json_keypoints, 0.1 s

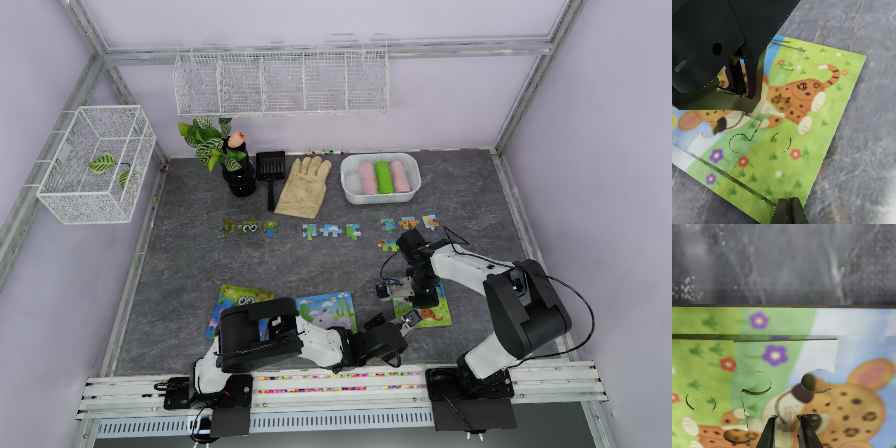R 212 -213 16, -2 -2 -100, 100 4 -2, 11. L 141 -164 18, 48 -66 -58, -86 -50 -14, 0. Camera -144 12 970, 53 -1 -85, -3 -100 0
{"right": {"points": [214.1, -210.6, 136.4, 196.3, -213.6, 16.8, 226.9, -212.4, 16.2]}, "left": {"points": [83.3, -84.0, 86.8, 132.2, -168.5, 16.3, 149.3, -158.6, 19.2]}}

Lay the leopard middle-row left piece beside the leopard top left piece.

{"right": {"points": [215.3, -211.9, 154.0, 202.4, -213.6, 34.1, 226.4, -212.5, 33.9]}, "left": {"points": [82.1, -82.8, 83.4, 129.3, -166.4, 10.7, 146.6, -156.7, 13.6]}}
